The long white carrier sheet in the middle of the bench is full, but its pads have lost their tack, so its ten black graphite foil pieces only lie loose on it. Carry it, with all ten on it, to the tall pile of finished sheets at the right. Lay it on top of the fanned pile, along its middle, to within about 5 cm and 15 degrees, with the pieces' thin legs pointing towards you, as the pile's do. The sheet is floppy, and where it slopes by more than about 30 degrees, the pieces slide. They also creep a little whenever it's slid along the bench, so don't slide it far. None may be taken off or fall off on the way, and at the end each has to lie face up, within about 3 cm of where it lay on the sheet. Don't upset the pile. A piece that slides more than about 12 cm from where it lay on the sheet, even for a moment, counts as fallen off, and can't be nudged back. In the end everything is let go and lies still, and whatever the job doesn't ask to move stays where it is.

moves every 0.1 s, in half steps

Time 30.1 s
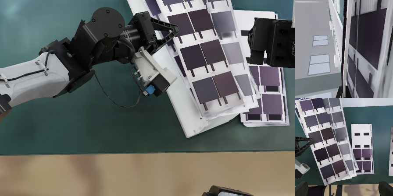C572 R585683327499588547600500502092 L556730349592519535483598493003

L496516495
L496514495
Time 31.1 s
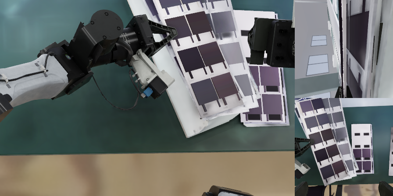C572 R585683327499588547600500502092 L555732348592520535482598492005

L492496496502500499506
L487496497502500499506
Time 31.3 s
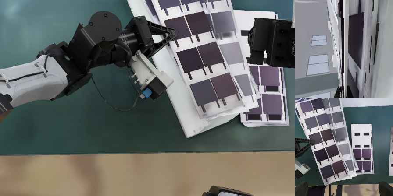C572 R585683327499588547600500502092 L555733347592520535482598492008

L479492494
L475486492
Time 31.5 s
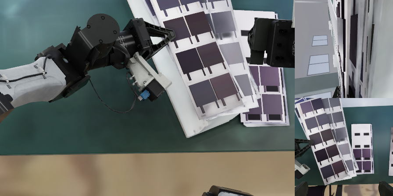C572 R585683327499588547600500502092 L554734347592519535483598492009

L463484489
L453484487
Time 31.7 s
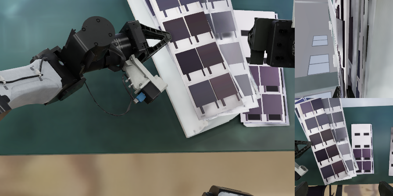C572 R585683327499588547600500502092 L552734345592519535483598492009

L440476484
L431470482
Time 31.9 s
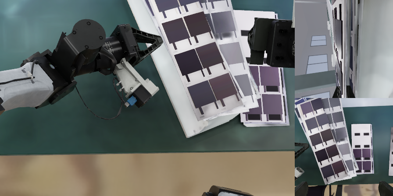C572 R585683327499588547600500502092 L547736343591522534480597490009

L431454482
L442422486508500494500
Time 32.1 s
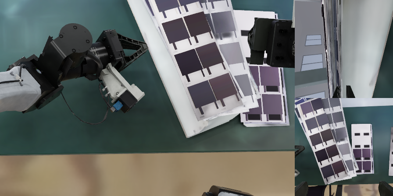C572 R585683327499588547600500502092 L540738341590526534478597487009

L455408490512502490500
L458406490512502490500
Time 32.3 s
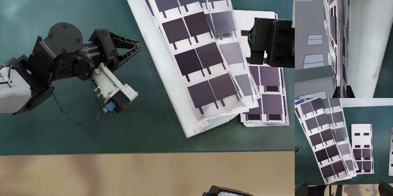C572 R585683327499588547600500502092 L537734340591524534479597488009

L457416489511502494500
L463422489511502494505
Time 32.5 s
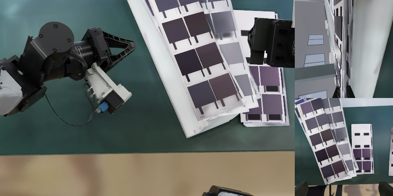C572 R585683327499588547600500502092 L534731339591523534480597488011

L470424491511502494505
L481440495509502495529
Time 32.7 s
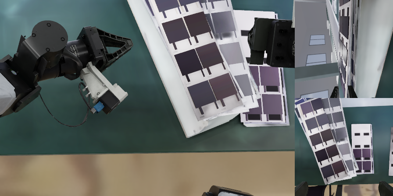C572 R585683327499588547600500502092 L532727338591522534481598489021

L486450499507502496527
L490458500507500496513
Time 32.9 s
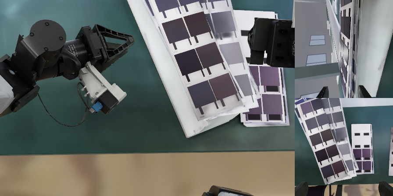C572 R585683327499588547600500502092 L532727338591522534481597489040

L490458500507500496500
L491458502507500496500
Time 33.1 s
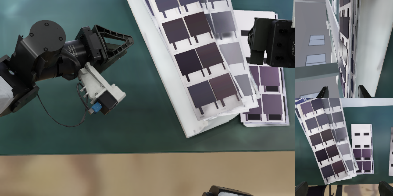C572 R585683327499588547600500502092 L532727338591523534480597489040

L491454502509500495500
L491454502509500495500
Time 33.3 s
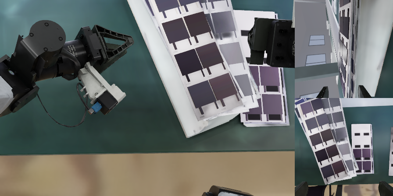C572 R585683327499588547600500502092 L531727338591522534480597489040

L493456504509500495500
L494462502507500496500
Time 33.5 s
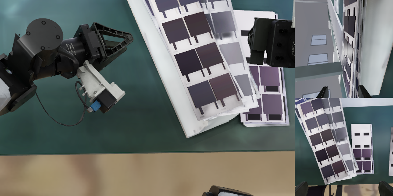C572 R585683327499588547600500502092 L531723338592520535482598491040

L498480501
L500494500
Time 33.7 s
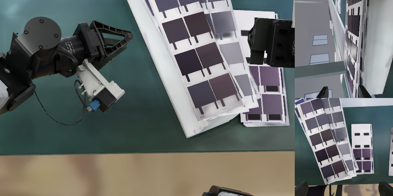C572 R585683327499588547600500502092 L531722338592520535482598492040

hold
hold
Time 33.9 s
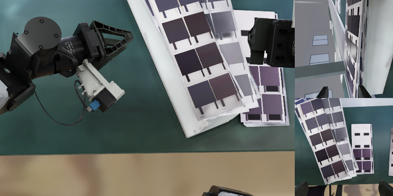C572 R585683327499588547600500502092 L531722338592520535482598492040

hold
hold
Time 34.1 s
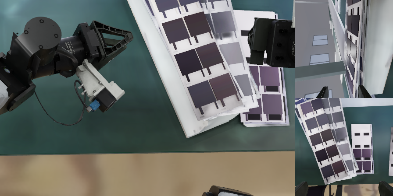C572 R585683327499588547600500502092 L531722338592520535482598492040

hold
hold
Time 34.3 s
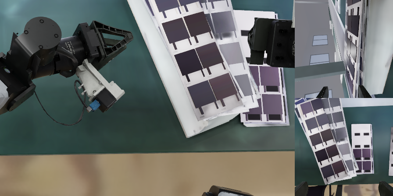C572 R585683327499588547600500502092 L531722338592520535482598492040

hold
hold
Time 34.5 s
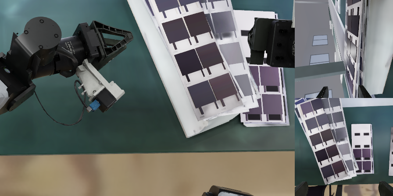C572 R585683327499588547600500502092 L531722338592520535482598492040

hold
hold
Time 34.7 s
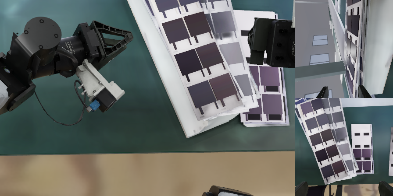C572 R585683327499588547600500502092 L531722338592520535482598492040

hold
hold
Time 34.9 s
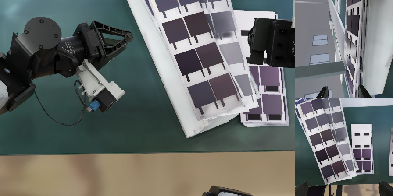C572 R585683327499588547600500502092 L531722338592520535482598492040

done
